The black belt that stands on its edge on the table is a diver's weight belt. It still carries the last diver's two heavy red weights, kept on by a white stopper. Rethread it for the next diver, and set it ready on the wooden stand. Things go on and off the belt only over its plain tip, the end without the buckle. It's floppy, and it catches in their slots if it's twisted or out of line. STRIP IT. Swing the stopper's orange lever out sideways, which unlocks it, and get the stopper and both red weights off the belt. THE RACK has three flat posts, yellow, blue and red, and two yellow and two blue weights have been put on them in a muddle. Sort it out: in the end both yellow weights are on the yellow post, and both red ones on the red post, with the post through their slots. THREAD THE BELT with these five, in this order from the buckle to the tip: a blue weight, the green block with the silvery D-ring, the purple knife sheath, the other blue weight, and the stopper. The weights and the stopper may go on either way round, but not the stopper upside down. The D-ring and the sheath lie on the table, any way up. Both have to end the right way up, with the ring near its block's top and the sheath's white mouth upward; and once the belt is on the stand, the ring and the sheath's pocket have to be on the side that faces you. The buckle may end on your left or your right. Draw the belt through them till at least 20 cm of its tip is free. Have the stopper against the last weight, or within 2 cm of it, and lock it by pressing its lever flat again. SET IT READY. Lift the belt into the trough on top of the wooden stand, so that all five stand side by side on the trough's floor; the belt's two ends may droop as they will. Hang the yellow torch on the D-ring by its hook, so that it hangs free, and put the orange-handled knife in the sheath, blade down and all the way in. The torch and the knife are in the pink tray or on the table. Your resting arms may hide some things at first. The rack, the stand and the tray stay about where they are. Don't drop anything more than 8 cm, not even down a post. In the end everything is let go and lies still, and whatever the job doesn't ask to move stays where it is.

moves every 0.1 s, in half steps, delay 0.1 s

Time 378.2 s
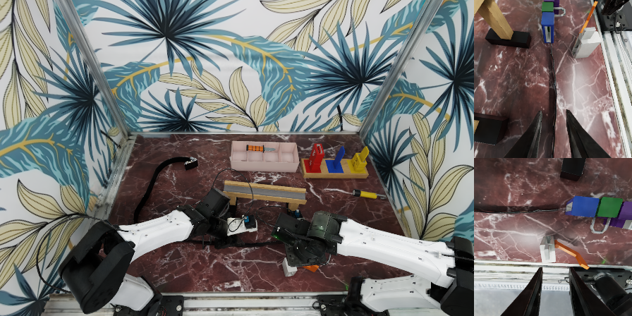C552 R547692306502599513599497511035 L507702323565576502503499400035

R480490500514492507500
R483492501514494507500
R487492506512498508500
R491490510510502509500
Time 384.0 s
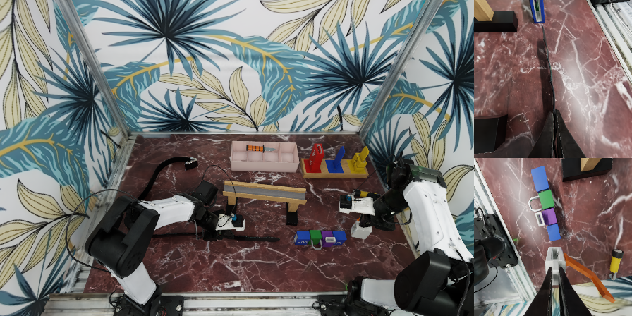C552 R599681328483599500520503598008 L499712328565575487483497401004

R505560507506464508494
R492562501505478507494
R492552506507488506494
R493532510507494506494
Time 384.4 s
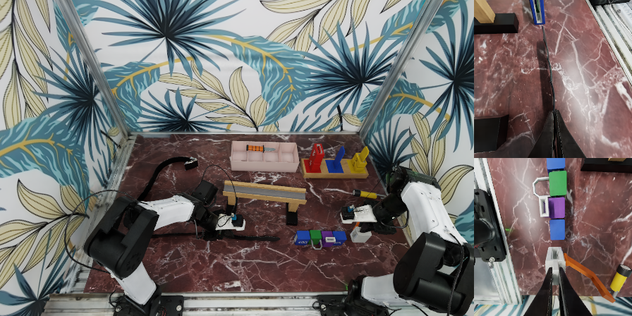C552 R602691328481598496502504600008 L499711328565575487483498401004

R491526510507498506494
R490522507505498507494
R488522503503500507494
R487518501501500508494
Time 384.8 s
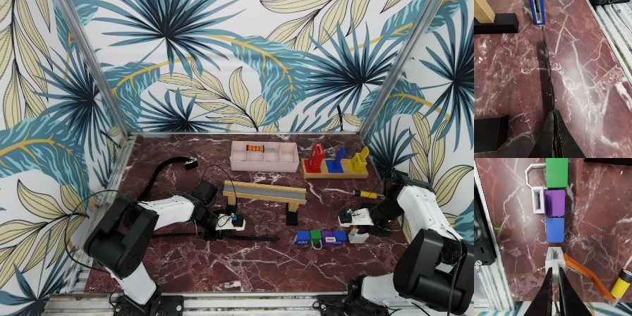C552 R602696329482598498500502600008 L499711328565575487483498401004

R487516501501500506494
R487514499501500506494
R486514498501500506494
R486514498501500508494
